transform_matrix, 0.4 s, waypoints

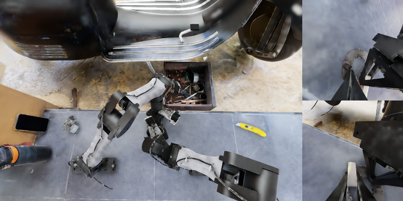R 179 10 21, 65 35 -67, 46 -89 -2, 18. L 201 -29 16, -66 -11 -74, -66 55 51, 0. Camera 87 1 775, 30 1 -95, 2 -100 -1
right matrix: 0.607 0.456 0.651 0.179 0.291 -0.890 0.352 0.010 0.740 -0.024 -0.672 0.021; gripper: 0.018
left matrix: -0.347 -0.663 -0.663 0.201 -0.831 0.545 -0.111 -0.029 0.436 0.512 -0.740 0.016; gripper: 0.000

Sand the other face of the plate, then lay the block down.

right matrix: 0.655 0.485 0.579 0.155 0.345 -0.874 0.342 0.013 0.672 -0.024 -0.740 0.018; gripper: 0.006
left matrix: -0.377 -0.672 -0.637 0.207 -0.830 0.551 -0.090 -0.027 0.412 0.495 -0.765 0.002
